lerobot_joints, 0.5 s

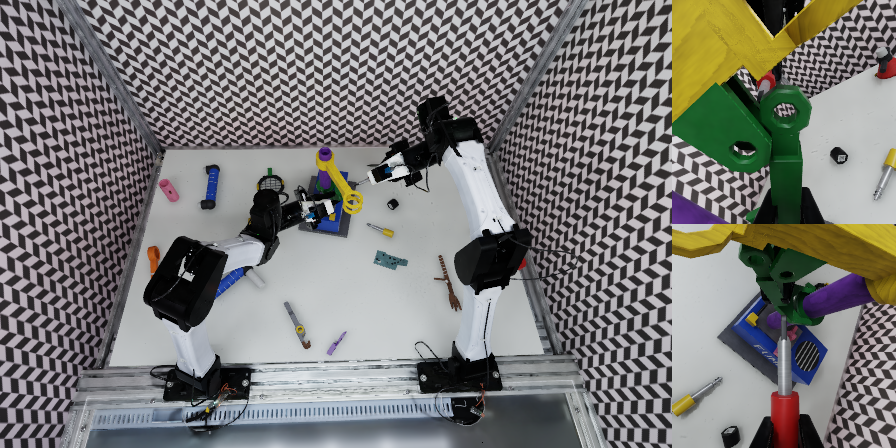R joints 10 121 130 -79 -39 -108, 434 -116 254, 15 66 -73, 76 39 51, 15. L joints -25 109 54 54 40 40, 404 -8 202, 42 -91 -1, -70 -32 -63, 14. Camera -92 19 943, 49 -3 -87, -3 -100 2
{"right_j1.pos": 10.2, "right_j2.pos": 120.5, "right_j3.pos": 130.3, "right_j4.pos": -79.0, "right_j5.pos": -39.3, "right_j6.pos": -108.4, "right_grip.pos": 16, "left_j1.pos": -25.1, "left_j2.pos": 108.6, "left_j3.pos": 54.2, "left_j4.pos": 53.7, "left_j5.pos": 39.7, "left_j6.pos": 40.3, "left_grip.pos": 14}

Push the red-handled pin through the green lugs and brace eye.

{"right_j1.pos": 10.2, "right_j2.pos": 120.5, "right_j3.pos": 130.3, "right_j4.pos": -79.0, "right_j5.pos": -39.3, "right_j6.pos": -108.4, "right_grip.pos": 0, "left_j1.pos": -25.3, "left_j2.pos": 107.9, "left_j3.pos": 53.9, "left_j4.pos": 53.2, "left_j5.pos": 38.1, "left_j6.pos": 40.3, "left_grip.pos": 0}
